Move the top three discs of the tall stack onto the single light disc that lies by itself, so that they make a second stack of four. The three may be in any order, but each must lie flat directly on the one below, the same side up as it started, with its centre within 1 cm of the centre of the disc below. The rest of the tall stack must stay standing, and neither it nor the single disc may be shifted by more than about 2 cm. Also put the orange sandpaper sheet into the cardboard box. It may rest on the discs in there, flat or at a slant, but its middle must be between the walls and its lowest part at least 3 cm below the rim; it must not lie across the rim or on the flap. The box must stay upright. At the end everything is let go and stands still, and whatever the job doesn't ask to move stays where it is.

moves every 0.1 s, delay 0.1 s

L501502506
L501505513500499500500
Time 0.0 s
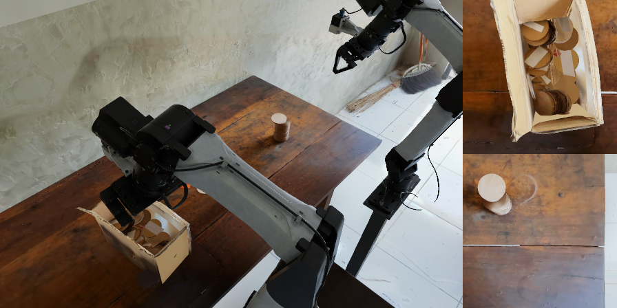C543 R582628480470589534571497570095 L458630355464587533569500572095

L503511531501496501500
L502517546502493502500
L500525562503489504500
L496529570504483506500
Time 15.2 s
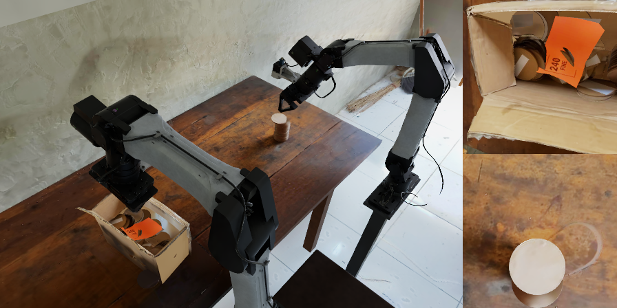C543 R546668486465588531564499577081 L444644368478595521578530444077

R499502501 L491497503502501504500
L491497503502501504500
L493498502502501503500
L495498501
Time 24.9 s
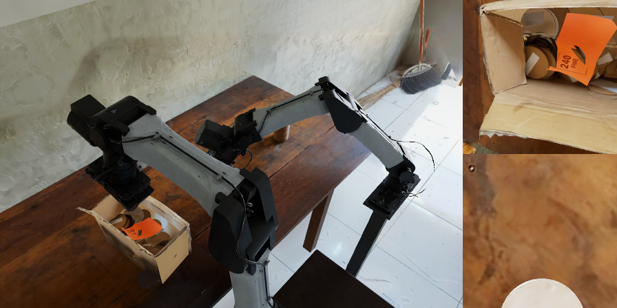C543 R479700426455589504505498600080 L442644369476594523576533444077

R515434516500502501500
R531427529500503502500
R550431544500507501500
R558438556500509502500
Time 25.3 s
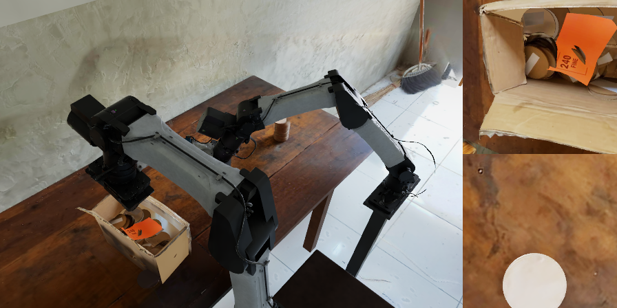C543 R485686431456590506509498600080 L442644369476594523576533444077

R561452559500511503500
R561464555500511502500
R560471552500512503500
R556471552501512504500
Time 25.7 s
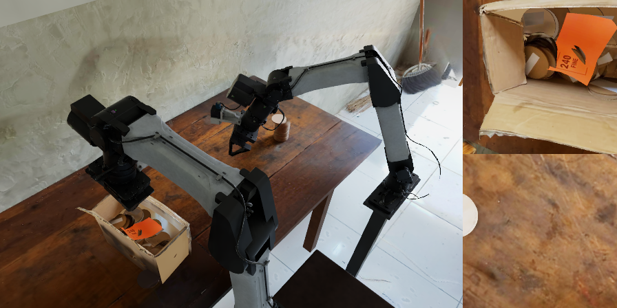C543 R507677451459590513525498597080 L442644369476594523576533444077

R557471553501512505500
R556472554502511506500
R556476553502510506500
R556481552502508505500
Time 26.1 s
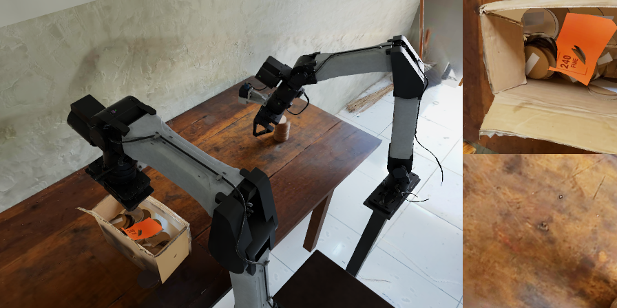C543 R527674469462590520542497591080 L442644369476594523576533444077

R550485546501505505500
R544488541501502505500
R530488527502498505500
R519487516502495505500
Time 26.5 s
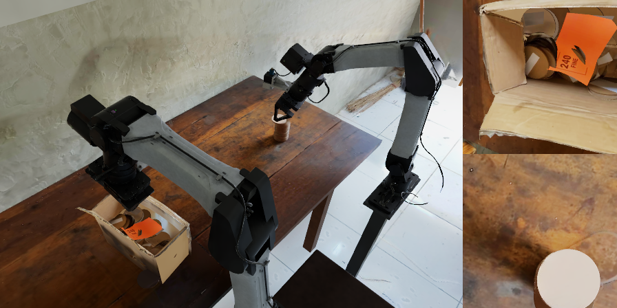C543 R544674485465591524552498585080 L442644369476594523576533444077

R507484506503494505500
R500483500502494505500
R498483498502495505500
R498483498502496505500
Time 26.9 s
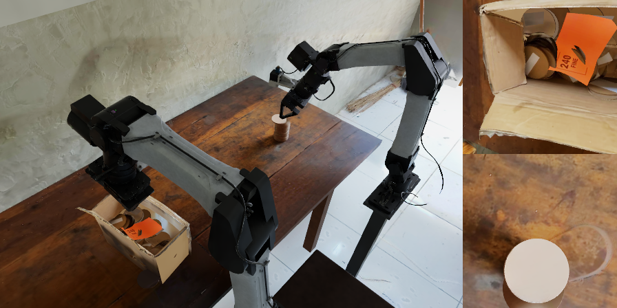C543 R546675487464590523550498587080 L442644369476594523576533444077

R499483498502496505500
R499483499502497505500
R499485500502498504500
R500491500
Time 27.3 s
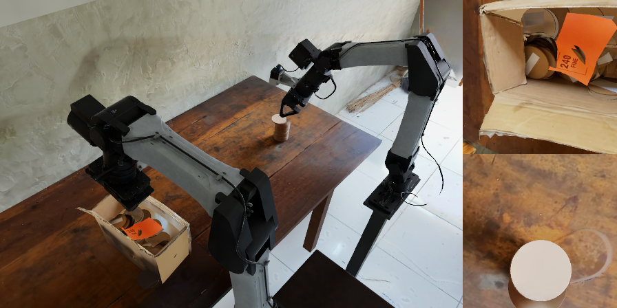C543 R546671486460589523548499588080 L442644369476594523576533444077

R500497500
hold
hold
hold
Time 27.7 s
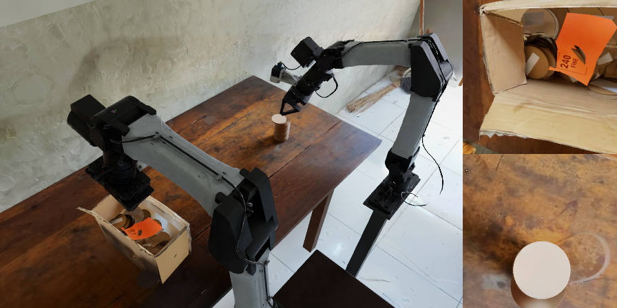C543 R546670486459588523547499588080 L442644369476594523576533444077

hold
R495503503
R489506506
R484517510
R479529513
R483536510
R488534506
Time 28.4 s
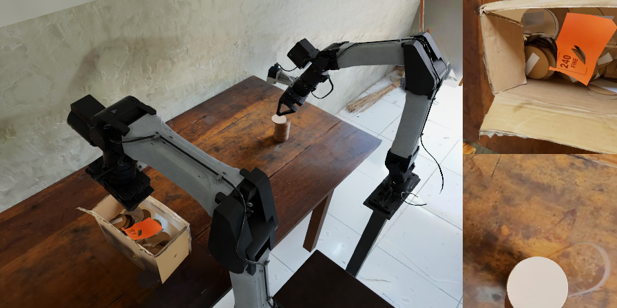C543 R542675489459588523547499588080 L442644369476594523576533444077

R492527502
R494524500
R495521500
R497521499
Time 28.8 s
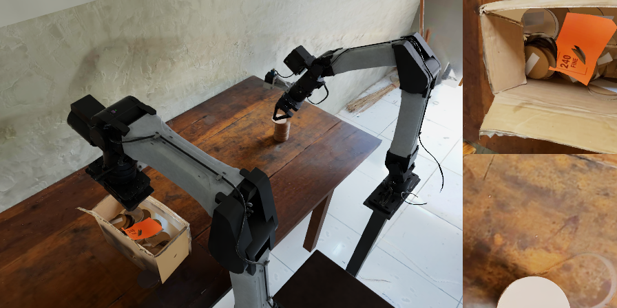C543 R541679490457587524547498588080 L442644369476594523576533444077

R498518499
R498517498
R499516498498501497500
R499516497498501497500
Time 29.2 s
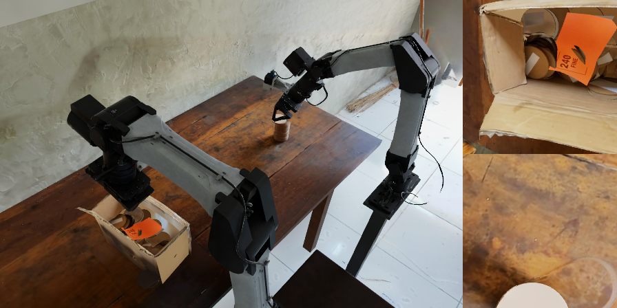C543 R540680491457587525547498588080 L442644369476594523576533444077

R499516497498501497500
R499516497498501497500
R500514497498501497500
R501509499
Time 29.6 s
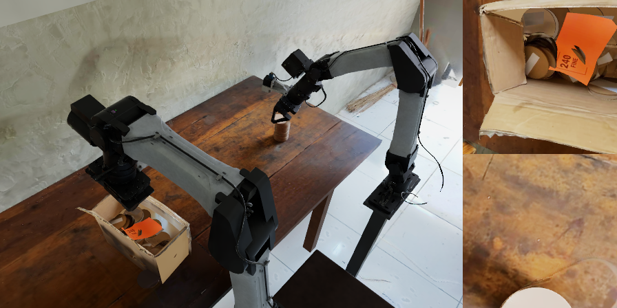C543 R540683490458588523547499589080 L442644369476594523576533444077

R501502500
hold
hold
hold
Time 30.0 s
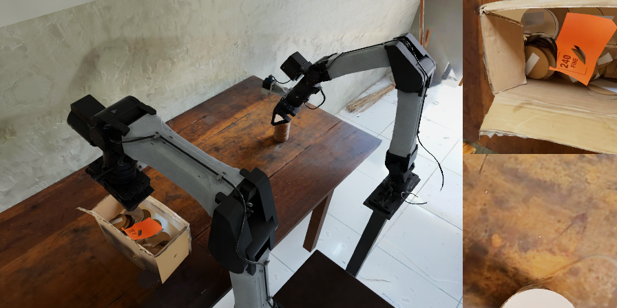C543 R540684490459588523547499588080 L442644369476594523576533444077

hold
R500500500500500500464
R500500500500500500464
R500500500500500500480
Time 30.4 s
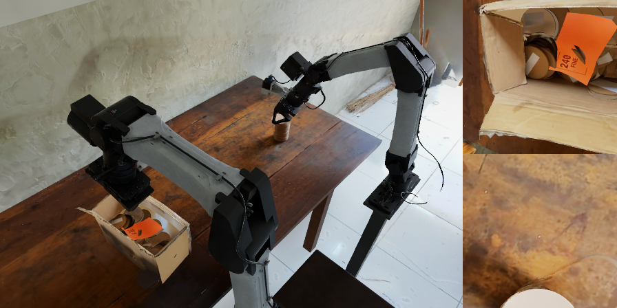C543 R540684490459588523547499588049 L442644369476594523576533444077

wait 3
R500496500500500500506
R500492500
R500482500
R500472500
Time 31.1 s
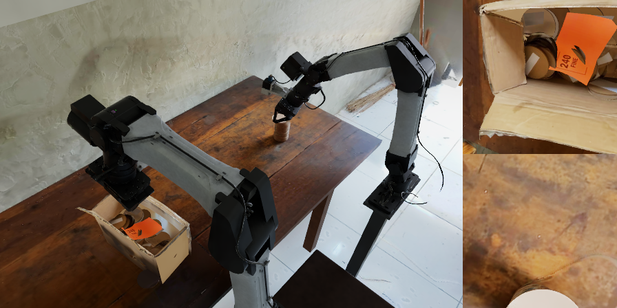C543 R540684489460589523547499588049 L442644369476594523576533444077

R489457489501499501500
R480447478501498501500
R466455458501494502500
R459466447500492501500
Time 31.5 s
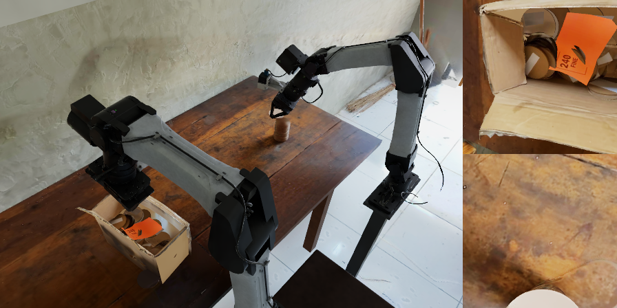C543 R533673484458588522544498590049 L442644369476594523576533444077

R457485441500490500500
R455496442500490499500
R453509446500489499500
R452516448499488498500
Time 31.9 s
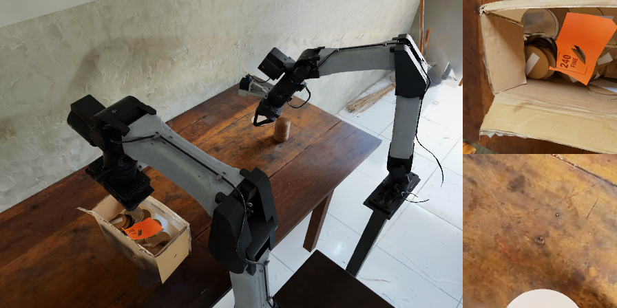C543 R516671462455588515528498596049 L442644369476594523576533444077

R451517449500488500500
R447513449501487502500
R446513449501488503500
R444514449501489503500
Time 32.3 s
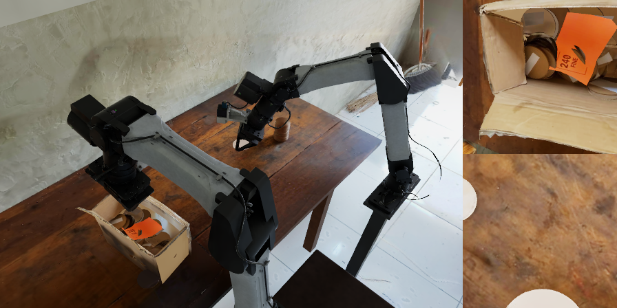C543 R501679442456590506512499599049 L442644369476594523576533444077

R449514455501492503500
R455514460501495502500
R467508473
R476504484
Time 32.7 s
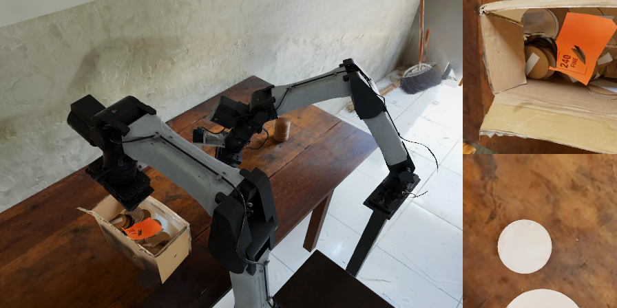C543 R486686426454589502502499600049 L442644369476594523576533444077

R489500496
R495498503
R499499505
R498499504
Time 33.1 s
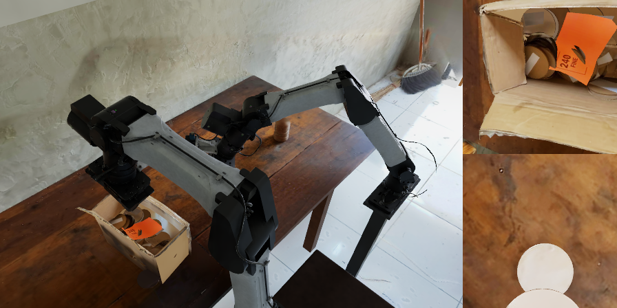C543 R483686425453588503503498600049 L442644369476594523576533444077

R498498504
R498498504
R499499503
R500501503
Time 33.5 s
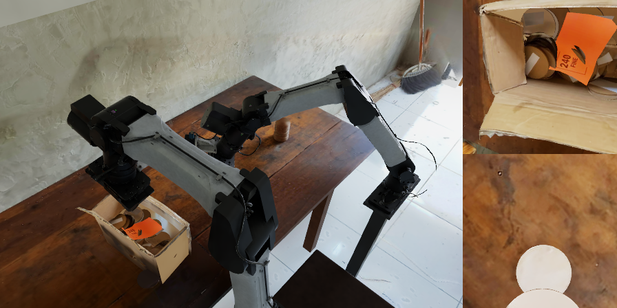C543 R483685425453588503503498600049 L442644369476594523576533444077

R500502502
hold
hold
hold
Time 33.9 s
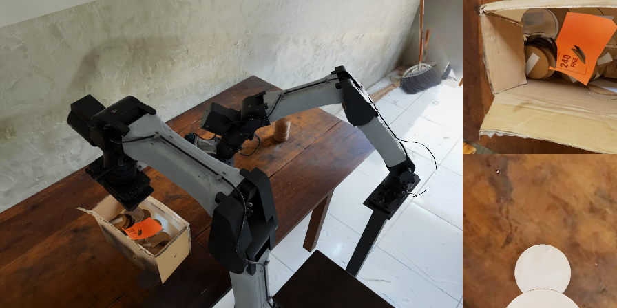C543 R483686425454589503503498600049 L442644369476594523576533444077

hold
R494502500
R489505501
R485517501
R485528501
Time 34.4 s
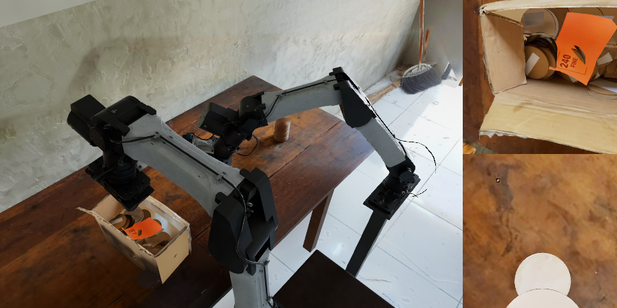C543 R480687425453588503503498600049 L442644369476594523576533444077

R490530501
R492526501
R494515501
R494509501500499504500
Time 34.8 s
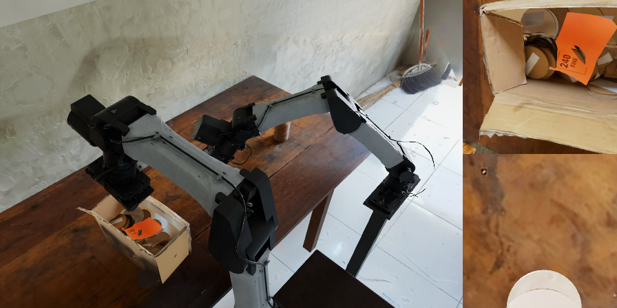C543 R478696425455589503503498600049 L442644369476594523576533444077

R497510501
R499511501
R499508501
R499506501
